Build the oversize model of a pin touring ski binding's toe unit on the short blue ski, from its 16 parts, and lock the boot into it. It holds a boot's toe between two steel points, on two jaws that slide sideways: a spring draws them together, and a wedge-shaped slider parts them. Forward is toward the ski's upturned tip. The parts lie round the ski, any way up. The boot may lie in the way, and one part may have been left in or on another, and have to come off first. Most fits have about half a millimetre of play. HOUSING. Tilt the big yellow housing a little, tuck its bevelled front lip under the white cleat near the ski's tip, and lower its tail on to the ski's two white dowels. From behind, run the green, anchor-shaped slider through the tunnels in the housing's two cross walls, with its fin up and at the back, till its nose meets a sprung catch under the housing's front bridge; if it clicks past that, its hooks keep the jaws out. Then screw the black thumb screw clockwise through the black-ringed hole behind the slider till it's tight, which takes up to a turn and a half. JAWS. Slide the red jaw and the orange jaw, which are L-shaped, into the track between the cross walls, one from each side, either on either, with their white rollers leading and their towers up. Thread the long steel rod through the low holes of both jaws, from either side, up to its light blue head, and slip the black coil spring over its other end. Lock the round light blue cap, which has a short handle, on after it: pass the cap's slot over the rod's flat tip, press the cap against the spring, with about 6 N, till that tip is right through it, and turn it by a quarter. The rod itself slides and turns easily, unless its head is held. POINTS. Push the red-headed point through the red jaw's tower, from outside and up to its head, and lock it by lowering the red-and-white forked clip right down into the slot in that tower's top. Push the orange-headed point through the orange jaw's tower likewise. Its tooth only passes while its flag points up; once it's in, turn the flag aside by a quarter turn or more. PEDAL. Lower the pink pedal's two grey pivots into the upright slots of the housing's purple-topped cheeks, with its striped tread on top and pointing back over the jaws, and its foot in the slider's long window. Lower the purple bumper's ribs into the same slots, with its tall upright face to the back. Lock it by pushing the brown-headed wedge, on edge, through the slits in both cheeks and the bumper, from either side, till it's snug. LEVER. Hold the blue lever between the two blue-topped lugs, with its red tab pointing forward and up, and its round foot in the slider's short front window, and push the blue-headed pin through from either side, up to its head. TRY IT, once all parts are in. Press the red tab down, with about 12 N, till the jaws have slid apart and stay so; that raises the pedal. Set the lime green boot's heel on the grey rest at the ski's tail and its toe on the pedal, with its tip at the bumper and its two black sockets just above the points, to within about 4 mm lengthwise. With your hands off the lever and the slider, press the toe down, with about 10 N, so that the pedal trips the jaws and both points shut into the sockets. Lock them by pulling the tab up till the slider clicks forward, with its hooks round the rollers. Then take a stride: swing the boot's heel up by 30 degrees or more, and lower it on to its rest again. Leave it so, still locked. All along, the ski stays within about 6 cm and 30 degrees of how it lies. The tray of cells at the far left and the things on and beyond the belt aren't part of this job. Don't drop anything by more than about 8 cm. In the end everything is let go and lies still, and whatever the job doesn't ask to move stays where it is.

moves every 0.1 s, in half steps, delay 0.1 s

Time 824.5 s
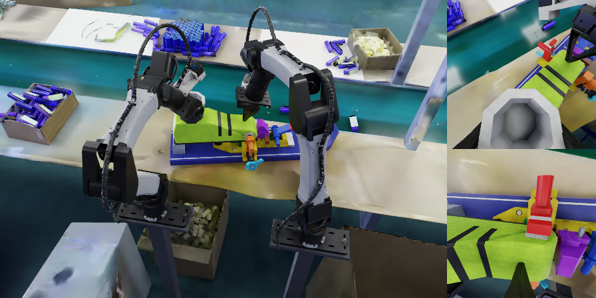C548 R518712468475597497596526506000 L481694466543572555575506434067

R507528493495500493500 L505498503
R507528493495502493500 L503498504
R509528493495502493500 L503498504
R509528493495502493500 L503498504
R509528493495500493500 L503498504
R507528491495500493500 L503498504
R507528491495500493500 L503498504
R507518493495500495500 L500500500500502502519
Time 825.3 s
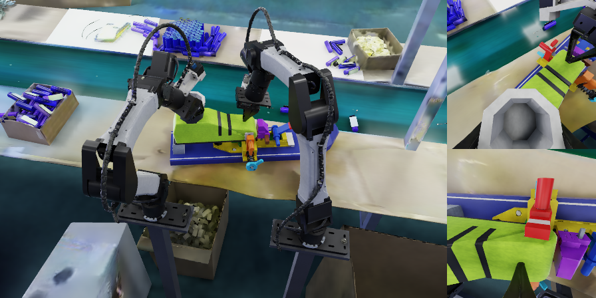C548 R518712468475597497596526506000 L481694466543572555575506434067

R505510495497500494500 L500502498500500502519
R505510495 L500502498500500500517
R503502495 L514480510509504493500
R502496498498500498500 L521466517516508487500
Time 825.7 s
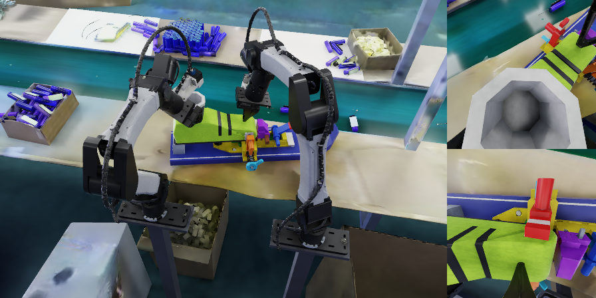C548 R518712469475597497597525506000 L478700463534580549578505437084

R502490500 L525460520518508485500
R500484500 L528458522520510485500
R498480500500500500500 L528458522520510485500
R498480498 L524460523520508485500
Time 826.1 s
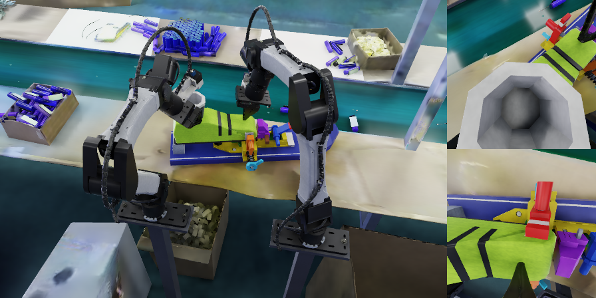C548 R518710469475597498596525507000 L479699464537579550577505436084

R499486496 L519466521516506487500
R499490496 L515474516513504492500
R499496496 L510482511508502497500
R499496496 L503488508
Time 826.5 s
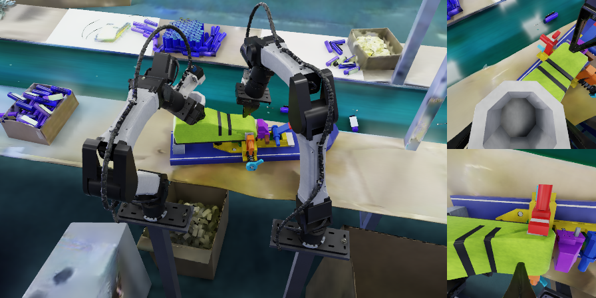C548 R518709470475597498596526507000 L481696465541574553576505435084

R499498496 L499494504
R499498496
R499498496 L498504498
L498504498
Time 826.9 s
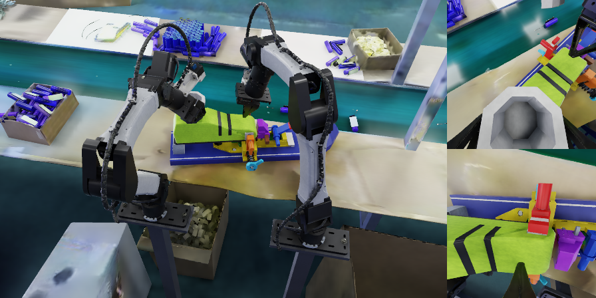C548 R518709469475597498597525507000 L481695466541573554576506435084

L498506498
L498504498
L498504498
L498504498
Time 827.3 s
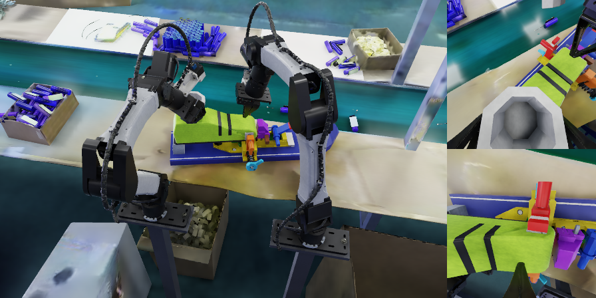C548 R518709469475597497597525506000 L481695466541573554576506435084

L498504498
L498504498
L498504498
L498504498
hold
R508490501498508502540
R518478501496518503540
R545480501486546504536
R569486502479570505513
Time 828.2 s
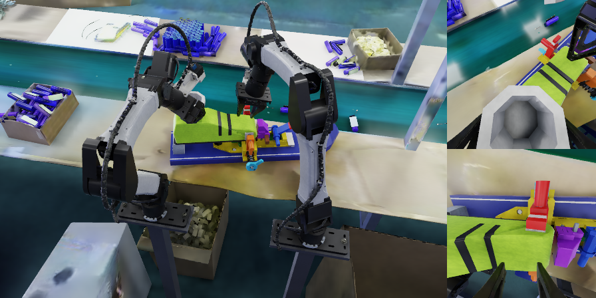C548 R520707469475597497597525499045 L481695466541574554576506435084

R595494500471596506506
R602498495465610507500
R607500488461622508500
R609496485459628508500
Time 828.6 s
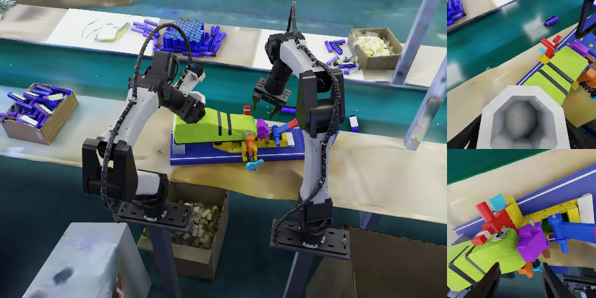C548 R537709472472596496582522447051 L481695466541574554576506435084

R603492484461624510500
R595492484463618510500
R574494481467600509500
R560498481471588508500
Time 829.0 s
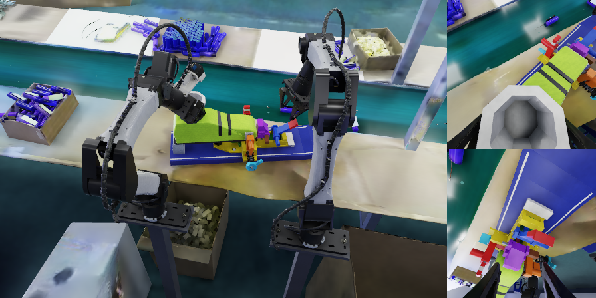C548 R555709473468595499535511407051 L481695466541574554576506435084

R533508481477562506500
R513520482483542505500
R500516484488524504500
R498510490495514505500
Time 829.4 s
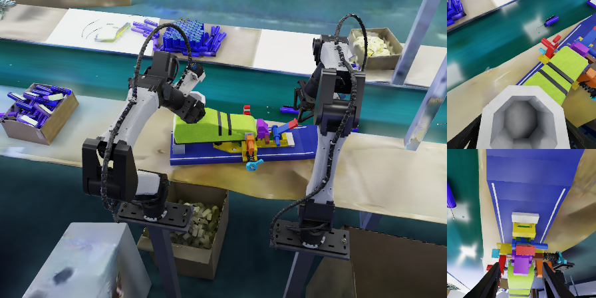C548 R559712471466594498510501400051 L481695466541574554576506435084

R499500494499508504500
R499500494
R499500492
R501500492
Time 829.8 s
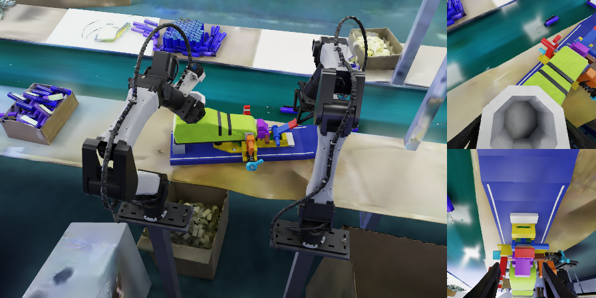C548 R559712471465594498507501400051 L481695466541574554576506435084

R501500492
R501496494
R501494496
R500492498
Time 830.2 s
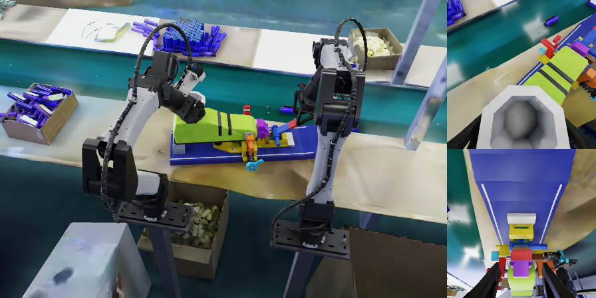C548 R559713471464593497507499400051 L481695466541574554576506435084

R500492500
R500494500
R500496500
hold
